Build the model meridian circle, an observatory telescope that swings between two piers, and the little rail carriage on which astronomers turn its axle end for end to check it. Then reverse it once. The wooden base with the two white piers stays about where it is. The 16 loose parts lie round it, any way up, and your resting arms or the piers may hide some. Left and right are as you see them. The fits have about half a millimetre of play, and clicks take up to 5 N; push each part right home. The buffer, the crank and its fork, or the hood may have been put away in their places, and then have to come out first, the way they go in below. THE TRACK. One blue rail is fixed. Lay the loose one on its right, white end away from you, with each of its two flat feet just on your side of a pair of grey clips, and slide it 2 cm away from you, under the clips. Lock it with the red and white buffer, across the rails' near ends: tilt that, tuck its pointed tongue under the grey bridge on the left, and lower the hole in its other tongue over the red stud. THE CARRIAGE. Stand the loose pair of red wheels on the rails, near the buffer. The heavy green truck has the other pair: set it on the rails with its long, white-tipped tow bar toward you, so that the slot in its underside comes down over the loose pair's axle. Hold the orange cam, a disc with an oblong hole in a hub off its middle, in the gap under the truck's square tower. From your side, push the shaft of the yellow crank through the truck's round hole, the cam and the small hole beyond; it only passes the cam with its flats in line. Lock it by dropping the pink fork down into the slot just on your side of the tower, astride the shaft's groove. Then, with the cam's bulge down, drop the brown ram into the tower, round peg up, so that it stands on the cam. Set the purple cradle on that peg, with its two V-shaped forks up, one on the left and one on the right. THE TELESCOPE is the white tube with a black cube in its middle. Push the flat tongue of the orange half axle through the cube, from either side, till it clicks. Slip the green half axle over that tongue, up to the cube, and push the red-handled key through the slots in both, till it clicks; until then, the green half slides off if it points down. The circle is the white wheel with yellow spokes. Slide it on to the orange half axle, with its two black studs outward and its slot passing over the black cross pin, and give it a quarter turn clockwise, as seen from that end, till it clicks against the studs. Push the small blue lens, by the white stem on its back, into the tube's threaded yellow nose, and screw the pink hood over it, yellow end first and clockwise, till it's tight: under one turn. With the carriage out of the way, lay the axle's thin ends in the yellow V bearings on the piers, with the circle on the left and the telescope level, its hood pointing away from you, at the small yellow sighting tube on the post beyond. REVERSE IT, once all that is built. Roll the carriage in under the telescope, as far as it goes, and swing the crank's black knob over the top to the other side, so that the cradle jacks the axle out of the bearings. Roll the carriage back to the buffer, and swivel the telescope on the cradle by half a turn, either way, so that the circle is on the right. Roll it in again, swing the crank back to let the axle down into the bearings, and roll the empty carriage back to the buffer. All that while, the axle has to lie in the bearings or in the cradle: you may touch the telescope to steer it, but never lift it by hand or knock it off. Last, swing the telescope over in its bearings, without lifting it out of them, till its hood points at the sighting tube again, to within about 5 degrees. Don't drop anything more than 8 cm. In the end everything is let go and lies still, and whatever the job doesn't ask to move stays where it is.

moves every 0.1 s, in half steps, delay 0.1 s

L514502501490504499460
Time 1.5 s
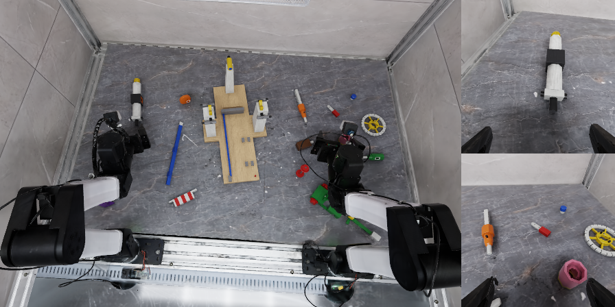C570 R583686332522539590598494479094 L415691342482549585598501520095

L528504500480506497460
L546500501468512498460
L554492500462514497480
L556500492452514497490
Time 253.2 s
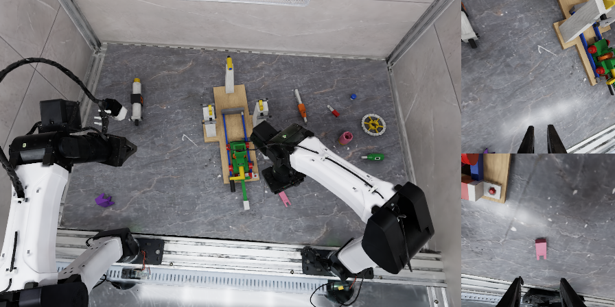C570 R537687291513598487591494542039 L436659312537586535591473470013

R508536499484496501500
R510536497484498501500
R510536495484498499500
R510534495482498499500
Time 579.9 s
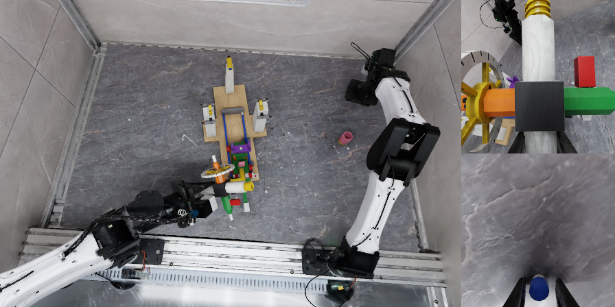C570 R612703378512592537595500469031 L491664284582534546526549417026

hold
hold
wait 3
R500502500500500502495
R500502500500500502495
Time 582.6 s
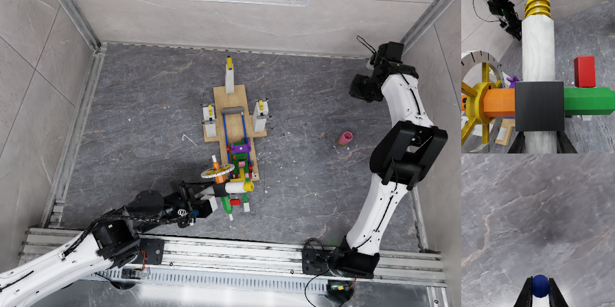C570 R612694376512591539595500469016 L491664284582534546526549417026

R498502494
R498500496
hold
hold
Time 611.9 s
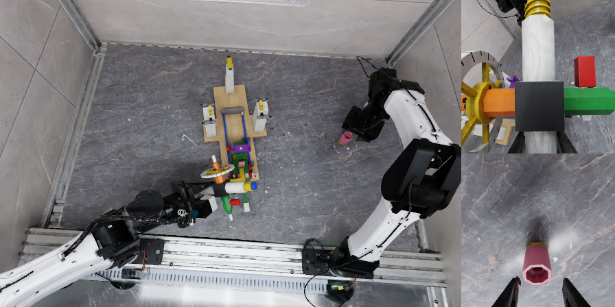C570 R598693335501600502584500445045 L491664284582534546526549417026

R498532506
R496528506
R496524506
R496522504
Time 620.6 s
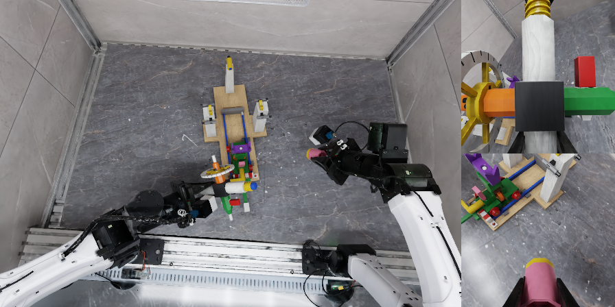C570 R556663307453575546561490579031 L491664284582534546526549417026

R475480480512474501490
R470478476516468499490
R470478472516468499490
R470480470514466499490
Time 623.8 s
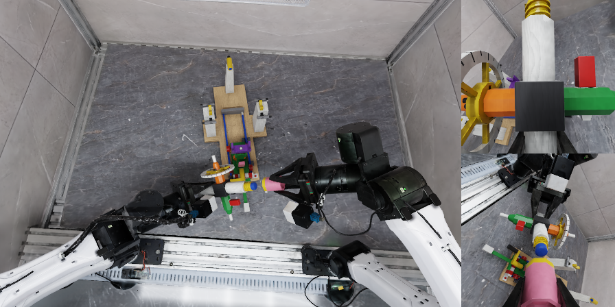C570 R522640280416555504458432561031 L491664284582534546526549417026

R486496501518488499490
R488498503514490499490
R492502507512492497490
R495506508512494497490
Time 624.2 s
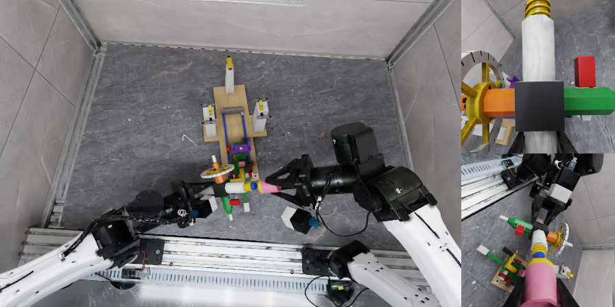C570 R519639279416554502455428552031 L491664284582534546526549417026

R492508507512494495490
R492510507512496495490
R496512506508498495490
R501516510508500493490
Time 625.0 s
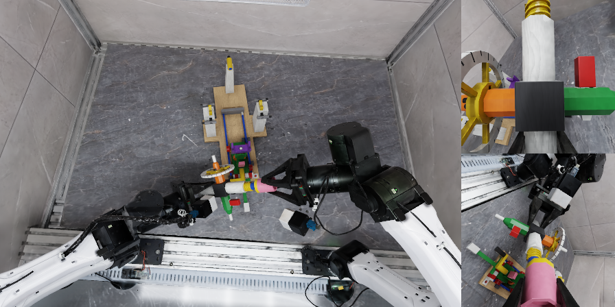C570 R517639279415552502453423543031 L491664284582534546526549417026

R504514506500502494490
R504510502
R504506500
R504504498
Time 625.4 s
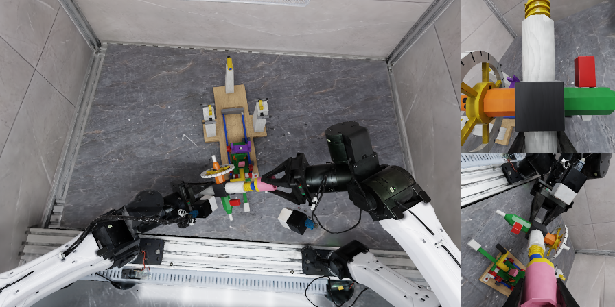C570 R518640280416554503452423543031 L491664284582534546526549417026

R502504498
hold
hold
hold
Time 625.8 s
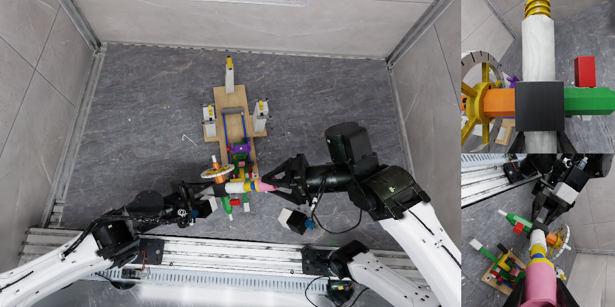C570 R518641280416555503451424543031 L491664284582534546526549417026

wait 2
R498500500498502498490
R498500498
R498502498498504498490
R496502498496506498490
R494504498
R492502501
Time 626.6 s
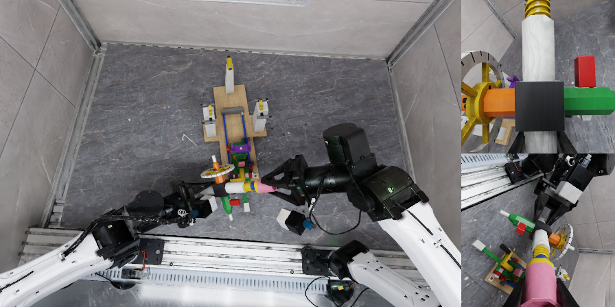C570 R518642279418556502451426546031 L491664284582534546526549417026

R490500503
R490496505
R488498505
R488500505
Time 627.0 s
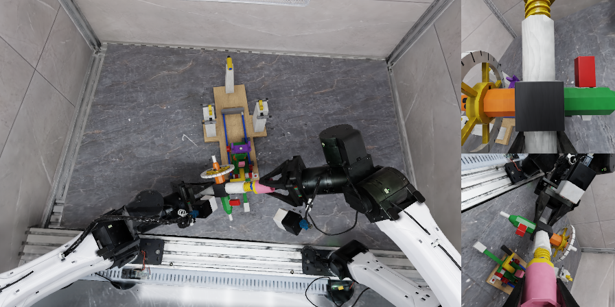C570 R517643279418557502451427547031 L491664284582535546525550417026

R490498505
R494496504
R496496504
R496496504
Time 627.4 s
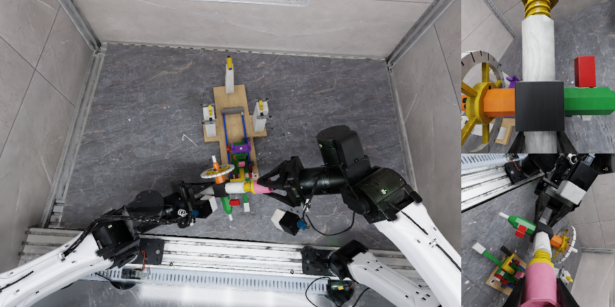C570 R516643279418557503451427547031 L491664284582535546525550417026

R496496504
R496494504
R498494502
R498494502
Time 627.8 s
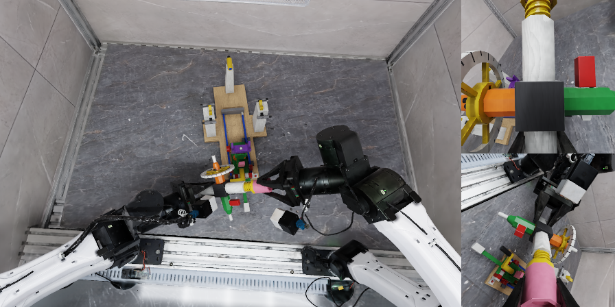C570 R515643280418557503451427547031 L491664284582535546525550417026

R500496500
hold
hold
hold
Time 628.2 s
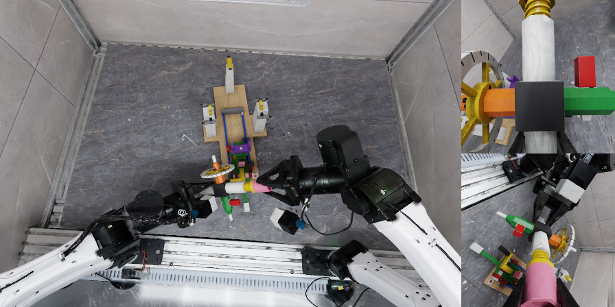C570 R515643280417556504452426547031 L491664284582534546525550417026

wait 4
R498500500
R496502498
R494502498
R494504500
R494506502
R494506504
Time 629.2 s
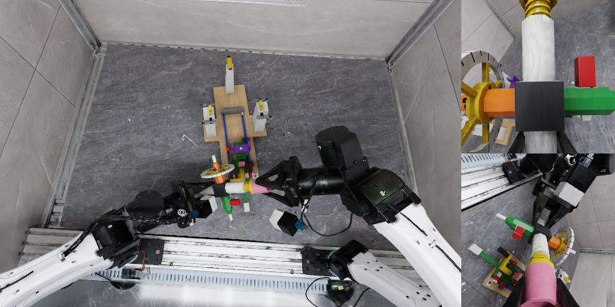C570 R515643279417556503451426546031 L491664284582534546525550417026

R494508504
R494508504
R494508502
R496506502
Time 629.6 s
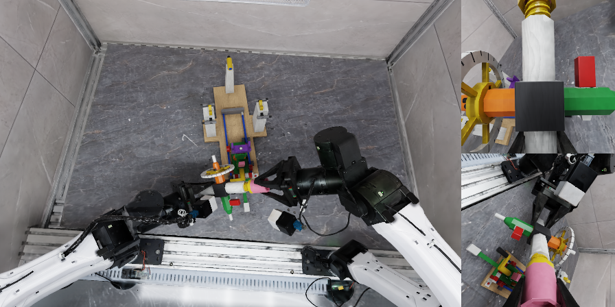C570 R514643280417556504452425546031 L491664284582534546525550417026

R496504502
R498504502
R498504502
R498504502
R498504502
hold
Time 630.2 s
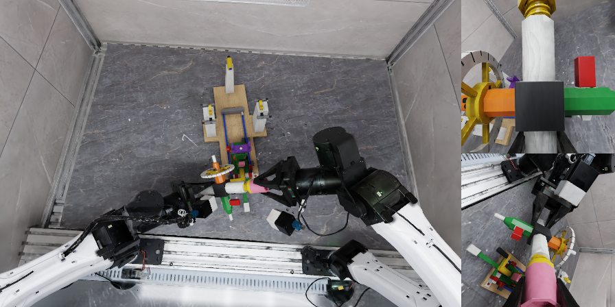C570 R514644280417556504452425546031 L491664284582534546526550417026

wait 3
R498502500
hold
R496502500
R496502500
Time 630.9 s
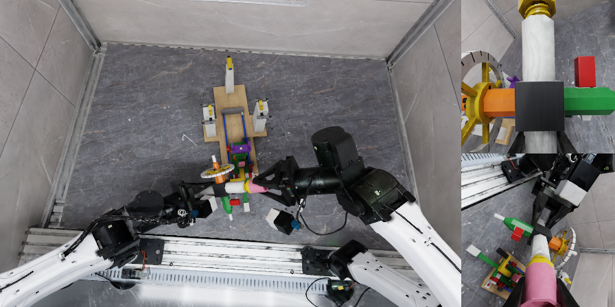C570 R513644280417556504452426546031 L491664284582534546526550417026

R494504500
R494504500
R494504502
R494504502
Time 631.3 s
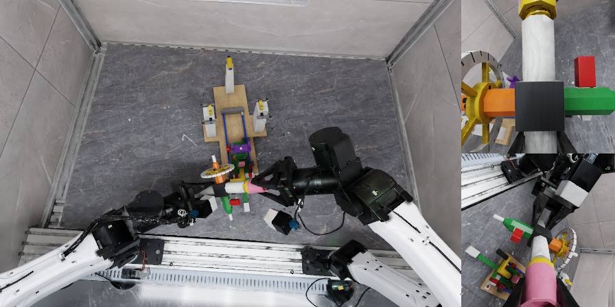C570 R512645280417556503452426546031 L491664284582534546526550417026

R496502502
hold
hold
hold
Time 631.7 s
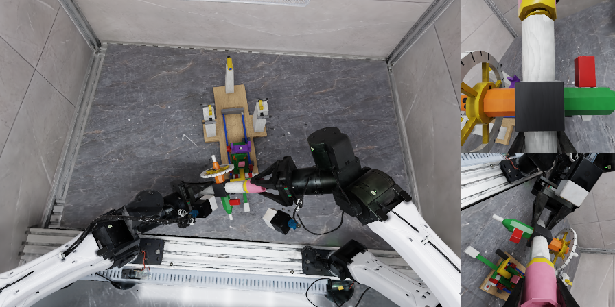C570 R512645280417556504452426547031 L490664284582534546526550417026

R498502500486508503490
R498502500474516504490
R498502500462524505490
R498500498456526505490
R498498498454528505490 L504498498
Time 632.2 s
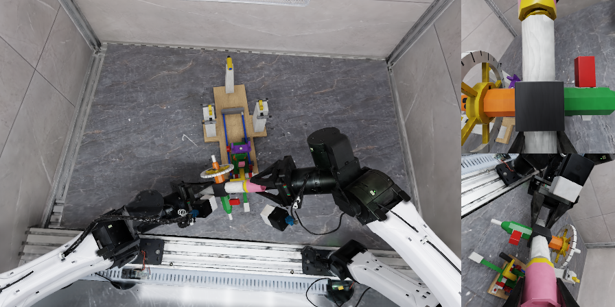C570 R512645280417556504457431558031 L490664284582535546526550417026

R498498498454530505490 L504498498
R498498498452530505490 L502498498
R498498498452530505490 L502498500
R498498498452530505490
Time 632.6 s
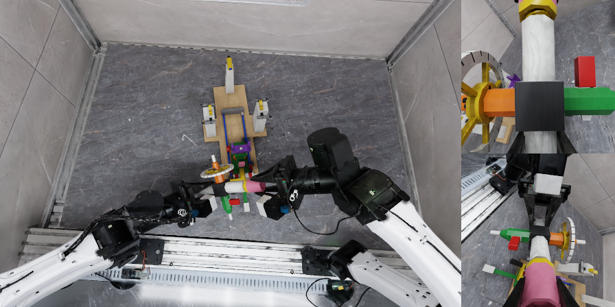C570 R512645281417555504468446578031 L490664284581535546526550417026

R498498498452532505490
R498498498452532505490
R498498498452532505490
R498496498454530505490 L502496500
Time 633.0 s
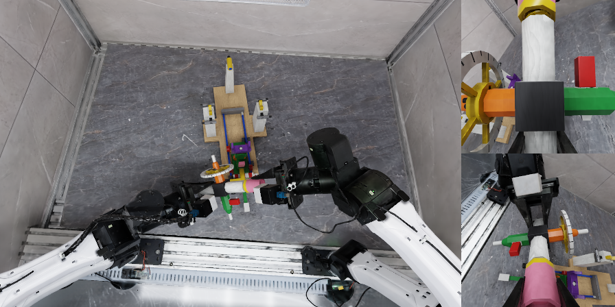C570 R512645281417555505482465592031 L490664284581535546526549417026

R498496496454530505490 L502496500
R498496496454530505490 L502496500
R498496496454530505490 L500496500
R498496496454530507490 L500496500
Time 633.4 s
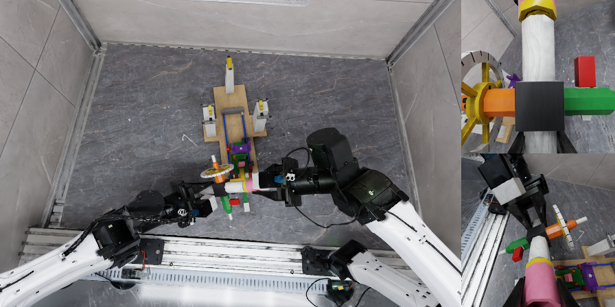C570 R511645282417555505498487599031 L490665284581535546526549417026

R498496496454530507490 L502496500
R498496496454530507490 L502496500
R498494496454530505490 L502494500
R498494496456530505490 L502494500
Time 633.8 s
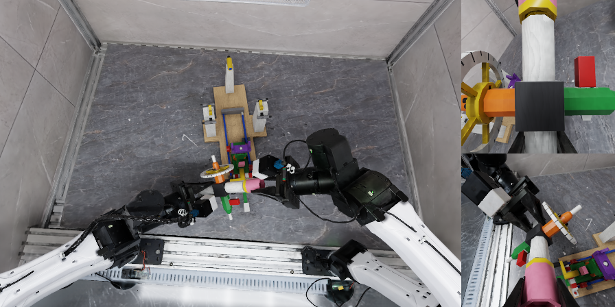C570 R511646282417555506514510599031 L490665284581535546526549417026

R498494496456530505490 L502494500
R498494496456530505490 L502494500
R498494498456530507490 L502494500
R498494498456530507490 L502494500
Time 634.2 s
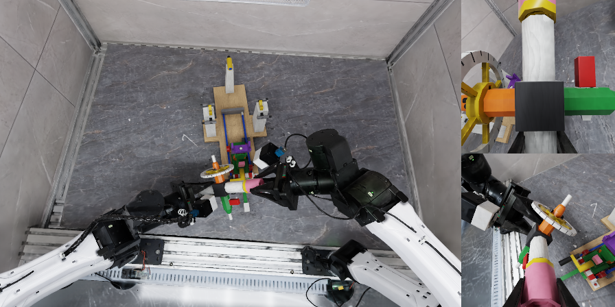C570 R511646282417555507529532590031 L490665284581535546526549417026

R498494496456530507490 L500494500
R498494496468522506490 L500494500
R498494496482512503490 L500496500
R498494496492506503490 L500494500
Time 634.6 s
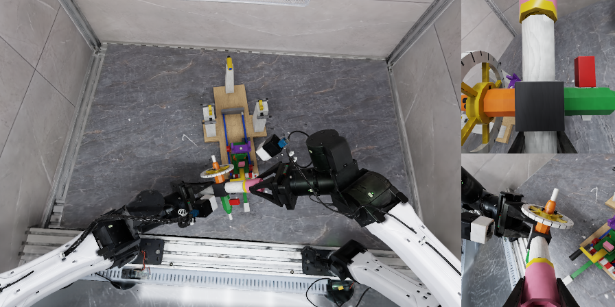C570 R512646282417555508540550577031 L490665284581535546526549417026

R498494498 L500496500
R500494498 L500496500
R498494498 L500496500
R498494498 L500496500
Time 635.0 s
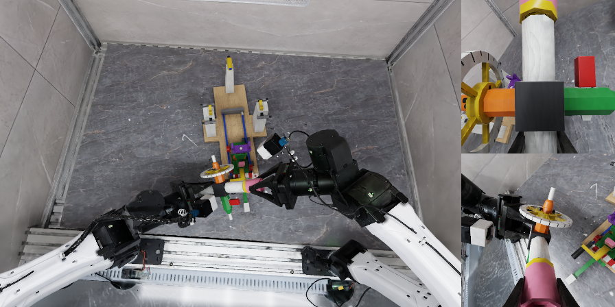C570 R512646282417555508542552574031 L490665284581535546526549417026

R498494498 L500496500
R500496498
hold
hold
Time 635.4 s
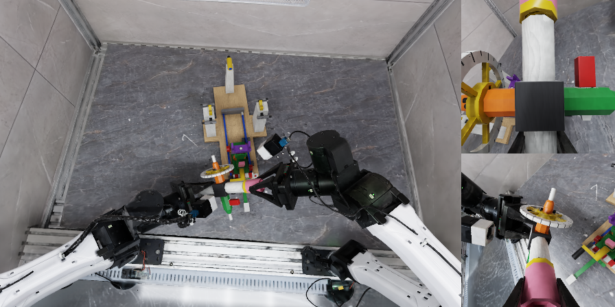C570 R512646282417555508541552575031 L490664284582535546526549417026

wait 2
R498500500494502500490
R498500500488508503490
R498502500480512503490
R498502500476516504490
R496502500468520504490
R496504500460524503490
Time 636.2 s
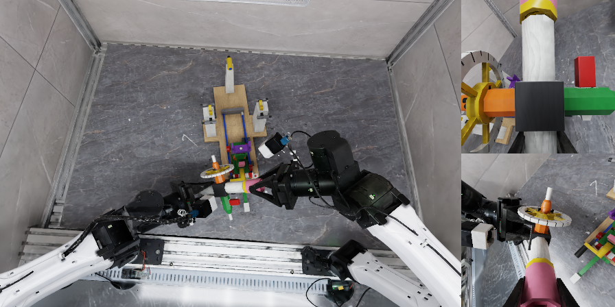C570 R512646282416554509544558568031 L490664284582535546526549417026

R496504500456528503490
R496504500452530503490
R496504500450532503490
R496504500450532503490
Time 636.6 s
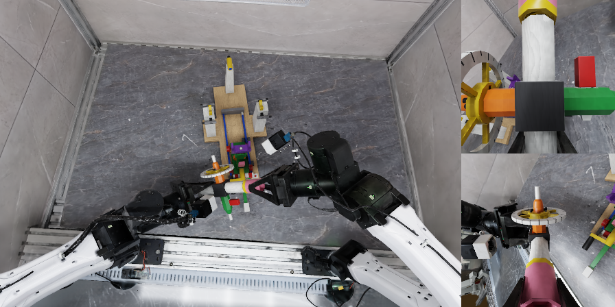C570 R512646282417554509551570549031 L490664284582534546526550417026

R498504500450532503490
R496504500450532503490
R496504500450532503490
R496504500450532503490
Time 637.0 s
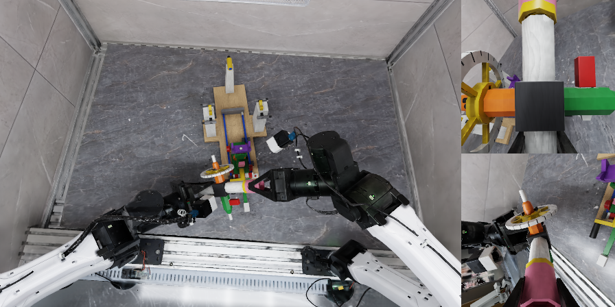C570 R512646282417555510555580524031 L490664284582534546526550417026

R498504500450532503490
R498504500450532503490
R496504500448530504490
R496504500448532504490
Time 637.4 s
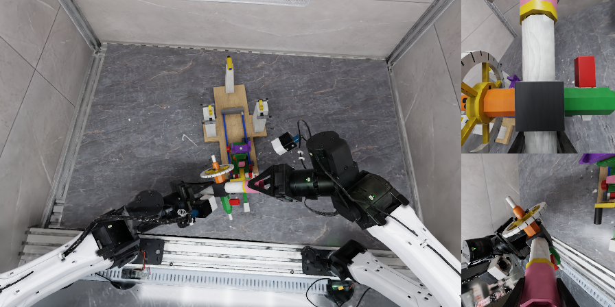C570 R512646282417555510555583497031 L490664284582534546526550417026

R496504500448532502490
R498504500448532502490
R496504500450530502490
R496504500448530502490
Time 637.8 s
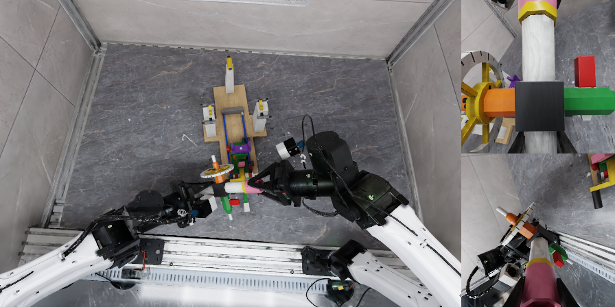C570 R512647282418556510551581470031 L490664284582534546526550417026

R496504500448532502490
R498502500448532502490
R498502500448532502490
R496502500448530502490
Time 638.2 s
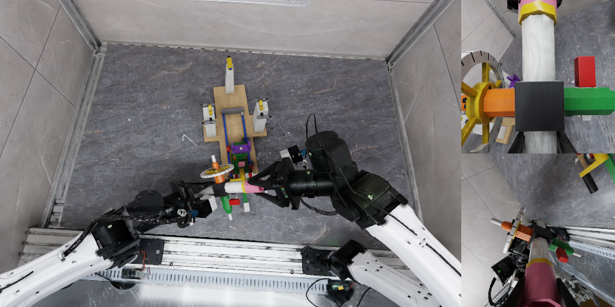C570 R512647282418556510543572445031 L490664284582535546526550417026

R496502500448532502490
R496502500448532502490
R498500500460522501490
R498500500474514500490
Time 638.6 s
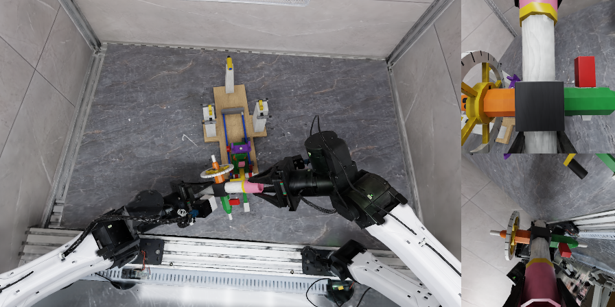C570 R512648282418557509532558425031 L490664284582535546526550417026

R498500500484506499490
R498500500490504499490
R498500500492502499490
R498500500492502499490
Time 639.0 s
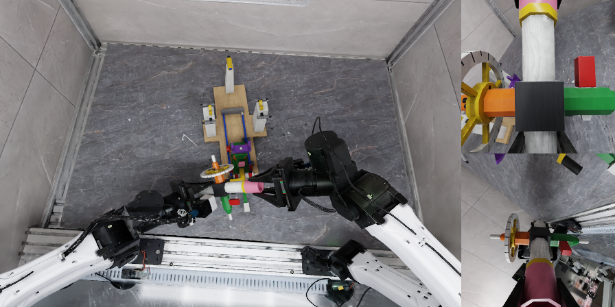C570 R512648282418557509528554420031 L490664284582535546526550417026

R498500500492504501490
R498498502490508503490
R498498502486512503490
R498498502480514503490
